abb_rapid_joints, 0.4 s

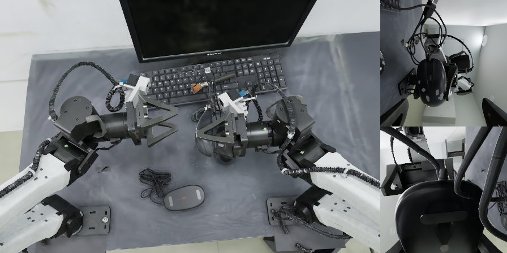R joints 33 59 20 29 -57 87, 154 -40 203, -1 99 -10, -10 -10 -99, 61. L joints -33 66 25 37 52 -89, 191 26 230, 9 -100 -4, 3 -3 100, 93. Camera -16 -2 821, 31 -1 -95, -5 -100 0
T_ROB_R: MoveAbsJ [33.0,59.2,20.2,28.7,-56.9,87.1], vmax, fine, tool0;
T_ROB_R: g_MoveTo 60.8;
T_ROB_L: MoveAbsJ [-33.2,65.7,25.4,36.8,51.6,-88.7], vmax, fine, tool0;
T_ROB_L: g_MoveTo 92.5;

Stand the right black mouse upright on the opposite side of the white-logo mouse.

T_ROB_R: MoveAbsJ [34.3,62.4,20.0,41.7,-57.9,89.9], vmax, fine, tool0;
T_ROB_R: g_MoveTo 47.9;
T_ROB_L: MoveAbsJ [-36.2,68.6,24.0,43.6,48.0,-90.1], vmax, fine, tool0;
T_ROB_L: g_MoveTo 94.0;
